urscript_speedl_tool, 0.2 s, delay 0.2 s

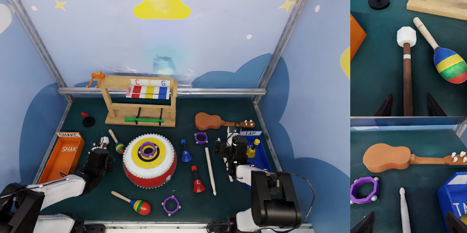R 259 812 508, 3 53 85, 100 -1 -3, 95. L -325 846 435, -16 66 73, 98 -1 21, 46. Camera 893, 1 77 64, 100 -1 0

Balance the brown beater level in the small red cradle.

speedl(in_tool([0.000, 0.000, 0.000, 0.00, 0.00, 0.00]), a=5) # right
rq_move(1) # right
speedl(in_tool([0.003, 0.004, -0.001, 0.00, 0.00, 0.00]), a=5) # left
rq_move(136) # left
